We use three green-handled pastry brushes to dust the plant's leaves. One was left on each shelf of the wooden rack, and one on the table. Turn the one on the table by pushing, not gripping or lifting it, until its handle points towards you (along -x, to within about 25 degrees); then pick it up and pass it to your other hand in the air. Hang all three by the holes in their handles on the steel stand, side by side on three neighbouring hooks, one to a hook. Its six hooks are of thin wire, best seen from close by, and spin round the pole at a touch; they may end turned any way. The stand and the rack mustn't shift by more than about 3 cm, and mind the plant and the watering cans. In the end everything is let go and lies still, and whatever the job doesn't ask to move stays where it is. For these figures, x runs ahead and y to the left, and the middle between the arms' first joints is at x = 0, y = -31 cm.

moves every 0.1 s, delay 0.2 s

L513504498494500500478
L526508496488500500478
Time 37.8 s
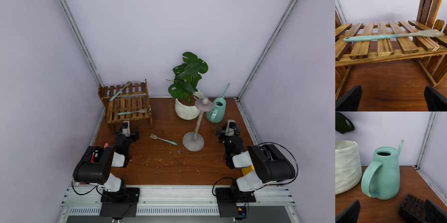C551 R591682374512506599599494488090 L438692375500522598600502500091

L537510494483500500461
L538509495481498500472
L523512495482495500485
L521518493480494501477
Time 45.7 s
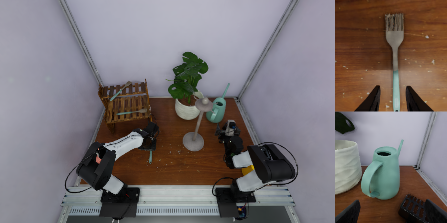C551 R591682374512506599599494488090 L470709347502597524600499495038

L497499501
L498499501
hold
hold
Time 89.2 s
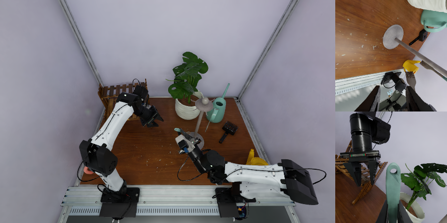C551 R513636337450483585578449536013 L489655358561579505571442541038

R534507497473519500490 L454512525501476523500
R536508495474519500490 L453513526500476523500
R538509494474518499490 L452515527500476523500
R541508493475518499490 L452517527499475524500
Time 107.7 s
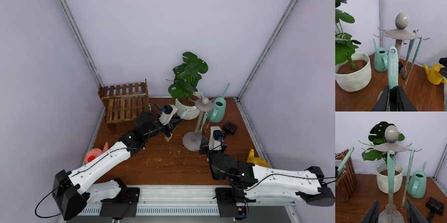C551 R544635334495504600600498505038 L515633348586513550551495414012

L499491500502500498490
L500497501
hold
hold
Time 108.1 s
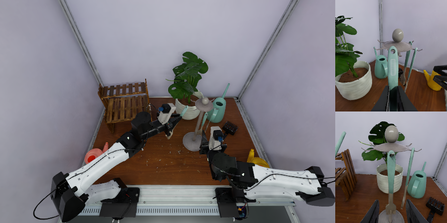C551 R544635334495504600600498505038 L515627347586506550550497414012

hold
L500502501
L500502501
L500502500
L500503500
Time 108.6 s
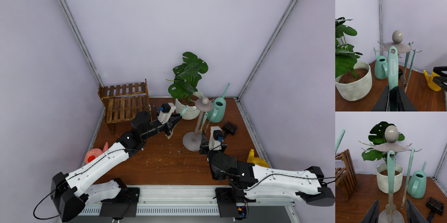C551 R544635334495504600600498505038 L515627347586505550550497414012

L500503500
L500503501
L500503500
L500503500
L500503500
L500503500
L500502500
hold
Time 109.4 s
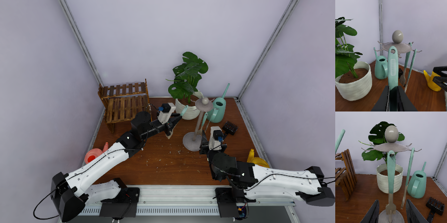C551 R544635334495504600600498505038 L515627347586506550550497414012

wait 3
L503502500
L505504499
L506505499
L508506498
L509507498
L509507499
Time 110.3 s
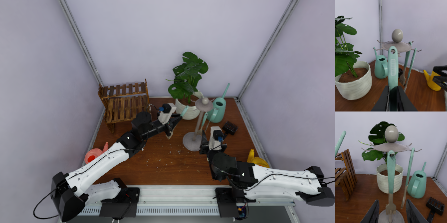C551 R544635334495504600600498505038 L515627347586507550550497414012

L509507499
L509508499
L508508499
L508509500
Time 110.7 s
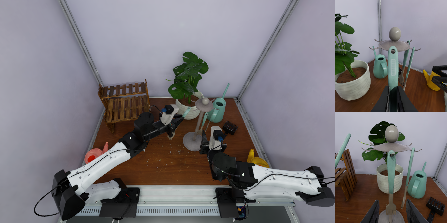C551 R544635334495504600600498505038 L518628346586507550550497414012

L508511500
L508512501
L507512500
L505509501
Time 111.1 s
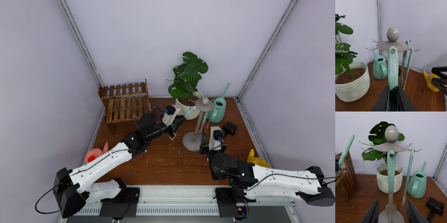C551 R544635334495504600600498505038 L519629346586506550550497414012

L503508500
L503507500
L503507499
L503508499
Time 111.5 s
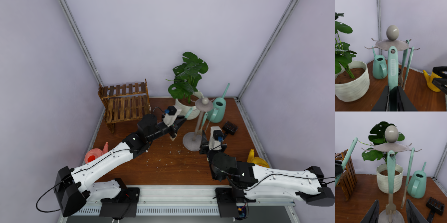C551 R544635334495504600600498505038 L520630346586507550551497414012

L503507500
L501504500
hold
hold
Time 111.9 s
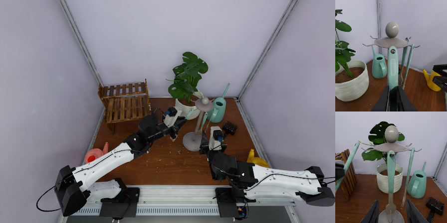C551 R544635334495504600600498505038 L521631346586507550550497414012

hold
hold
hold
hold
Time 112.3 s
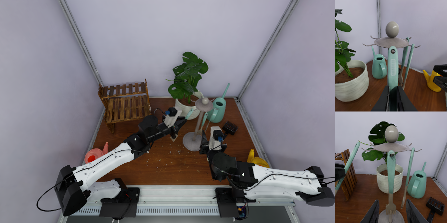C551 R544635334495504600600498505038 L521632346586506550550497414012

L501500500
L502501500
L503501501
L504502502
L504504503
L505505504
L505506504501500499490
L506506505502500497490
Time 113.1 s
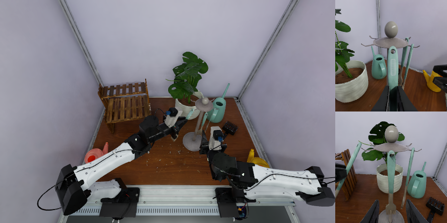C551 R544635334495504600600498505038 L522632346586506550550497414012

L507506505503500496490
L507504505504500495490
L507504505504500494490
L506504505504500494490
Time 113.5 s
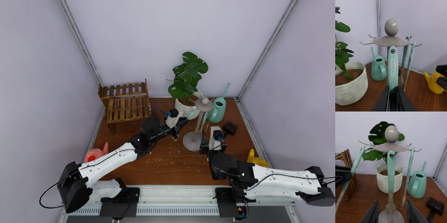C551 R544635334495504600600498505038 L523634347587503550550497414012

L507504505505500493490
L508503505505500492490
L507503505505499493490
L507503505505499492490
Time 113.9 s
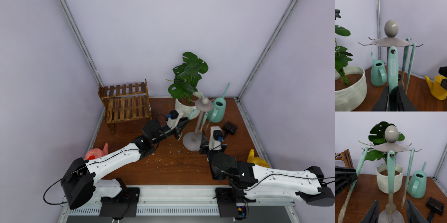C551 R544635334495504600600498505038 L525635348586494550550498413012

L507503506506499491490
L506503505505500491490
L506503506506500490490
L506503505507500489490
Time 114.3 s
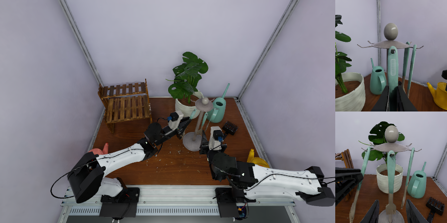C551 R544635334495504600600498505038 L528636350585484550550499413012

L505502505506500491490
L505501504506500490490
L505502504507500489490
L504502503506500491490
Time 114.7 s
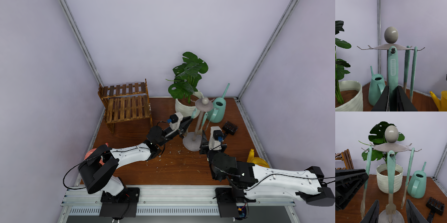C551 R544635334495504600600498505038 L530636351583471548550500413012

L502501502503500495490
hold
hold
L501503501
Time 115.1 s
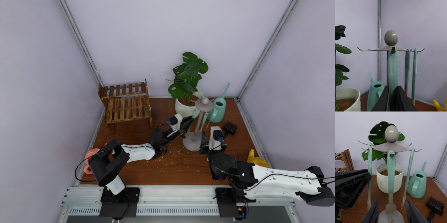C551 R544635334495504600600498505038 L531636352580462546550500413012

L502504502
L502504502
L502504502
L501503502
L501502501
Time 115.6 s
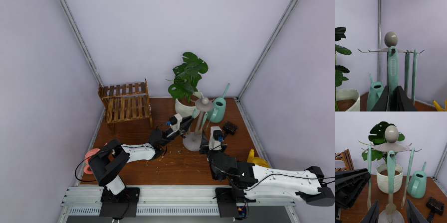C551 R544635334495504600600498505038 L531636352580461546550500413012

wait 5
L501501501500500500527
L501501500500500500527
L501500500500500500521
L500500500
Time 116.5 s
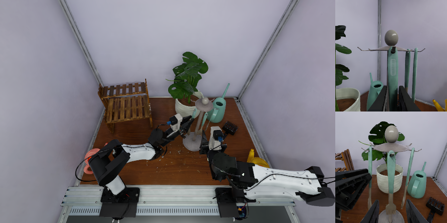C551 R544635334495504600600498505038 L531637352580462546550500413027

hold
hold
L491499494
L482499488
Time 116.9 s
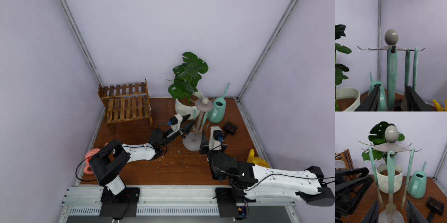C551 R544635334495504600600498505038 L531637352580462546550500413038

L474499483
L471493481
L474490483502500498500
L478492487
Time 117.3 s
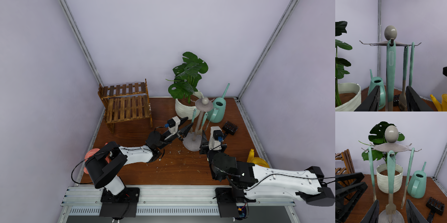C551 R544635334495504600600498505038 L527639349581464547550499413038

L484496492
L486497494
L488499494
L487499493
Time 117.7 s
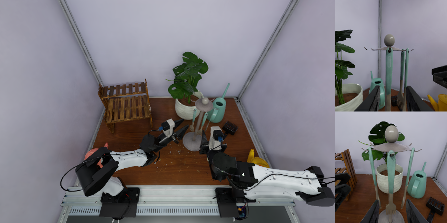C551 R544635334495503600600498505038 L522637345580462547550499413038

L487498493
L487499494
L488500494
L491500495
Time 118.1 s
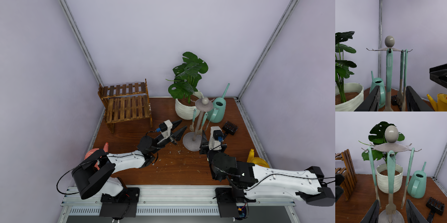C551 R544635334495503600600498505038 L519636344580462547550499414038

L493501496
L495500497
L495501497
L496501497
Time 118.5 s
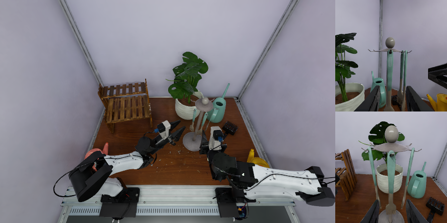C551 R544635334495503600600498505038 L518636343579461547551499414038

L495500497
L496500498
L498500499
hold
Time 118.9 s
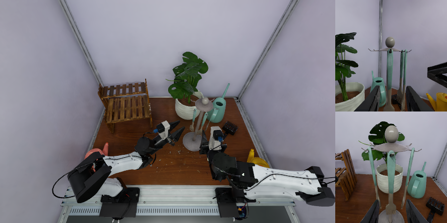C551 R544635334495503600600498505038 L517636343580462547550500414038

hold
hold
hold
hold
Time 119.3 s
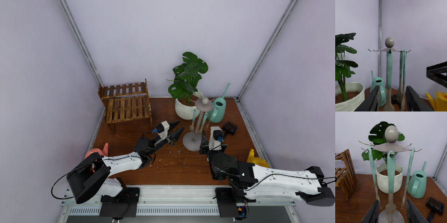C551 R544635334495503600600498505038 L517636342580462546550500413038

hold
hold
hold
hold
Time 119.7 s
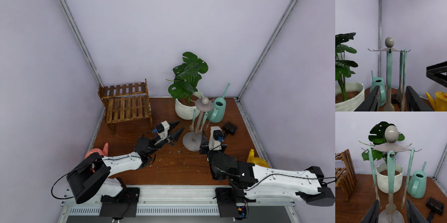C551 R544635334495503600600498505038 L517636342580462546550500413038

hold
hold
hold
hold
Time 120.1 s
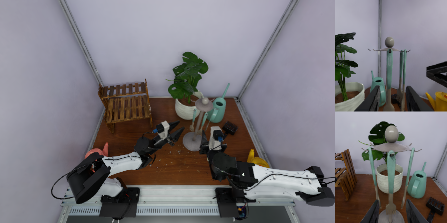C551 R544635334495503600600498505038 L517636342580462546550500413038

hold
hold
hold
hold
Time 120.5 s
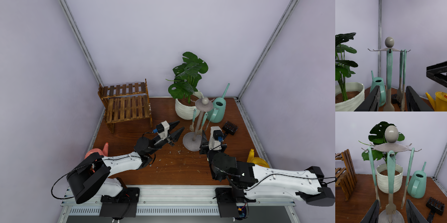C551 R544635334495503600600498505038 L517636342580462546550500413038

done
